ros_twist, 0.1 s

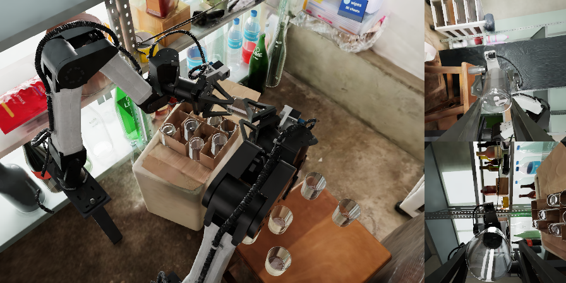R 404 6 282, 19 98 -1, -6 0 -100, 75. L 386 46 289, 37 -93 -1, -10 -6 99, 46. Camera -32 -327 960, 39 40 -83, 72 -69 0

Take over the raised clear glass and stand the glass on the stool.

right_twist: {linear: {x: -0.001, y: 0.002, z: 0.006}, angular: {x: 0.00, y: 0.00, z: 0.00}}
right_gripper: {position: 0.071}
left_twist: {linear: {x: 0.000, y: 0.000, z: 0.000}, angular: {x: 0.00, y: 0.00, z: 0.00}}
left_gripper: {position: 0.000}
